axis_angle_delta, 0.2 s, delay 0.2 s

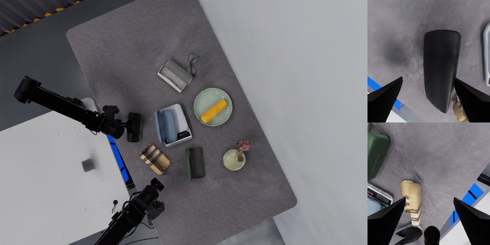R 212 -216 128, 22 9 -97, -90 -36 -23, 87. L 192 108 58, 24 -13 -96, 85 -45 27, 87. Camera 440 -56 1147, 3 6 -100, 92 -40 1

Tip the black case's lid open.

right position: 0.0 0.0 0.0; rotation: -0.60 0.77 0.20 0.1; gripper: 8.7
left position: -3.3 1.9 0.6; rotation: 0.50 0.81 0.31 2.0; gripper: 8.8
